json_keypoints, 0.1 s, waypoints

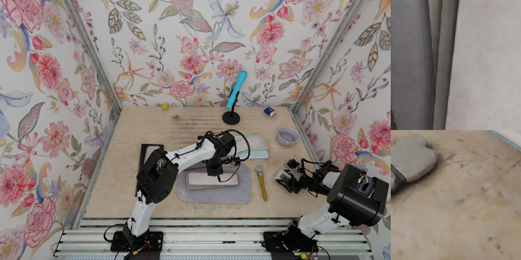R 273 -348 25, 56 56 -61, 70 -71 0, 64. L 280 -14 71, 8 -8 -99, -99 -11 -7, 38. Camera -124 67 863, 64 1 -77, 0 -100 -1
{"right": {"points": [204.9, -415.4, 98.3, 243.2, -318.5, 25.4, 302.1, -378.4, 25.2]}, "left": {"points": [270.5, -4.7, 189.9, 250.7, -16.9, 68.6, 308.7, -10.7, 72.6]}}

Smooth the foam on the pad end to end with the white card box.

{"right": {"points": [201.6, -413.2, 94.6, 232.1, -309.7, 21.3, 304.3, -382.2, 20.4]}, "left": {"points": [265.9, -9.6, 177.5, 236.5, -7.9, 57.5, 294.8, -8.1, 57.4]}}
